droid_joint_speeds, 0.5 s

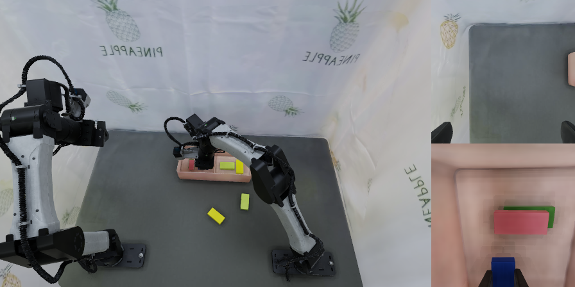R joints 44 135 115 -65 -8 -44, 325 41 39, -4 17 -99, 100 -2 -4, 18. L joints 13 77 99 -85 7 12, 275 353 307, 46 -1 -89, -1 -100 1, 93. Camera -117 -14 926, 52 1 -85, 4 -100 2

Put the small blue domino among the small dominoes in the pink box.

[0.00, -0.02, -0.04, 0.03, 0.00, 0.00, 1.00, 0.00, 0.00, 0.00, 0.00, 0.00, 0.00, 0.00]
